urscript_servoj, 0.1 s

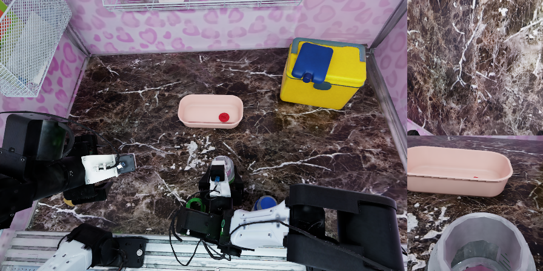R joints 80 113 47 4 72 58, 213 0 63, 96 -2 -28, -1 -100 6, 66. L joints -16 44 59 -74 -1 67, 170 257 226, 48 -12 -87, -87 -16 -46, 83. Camera -4 -8 699, 46 9 -88, 4 -100 -8
servoj([1.4031, 1.9780, 0.8242, 0.0690, 1.2604, 1.0100]) # right
rq_move(75) # right
servoj([-0.2797, 0.7759, 1.0353, -1.2959, -0.0163, 1.1713]) # left
rq_move(28) # left

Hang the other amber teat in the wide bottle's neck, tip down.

servoj([1.4015, 1.9994, 0.8178, 0.1173, 1.2499, 1.0098]) # right
rq_move(188) # right
rq_move(26) # left
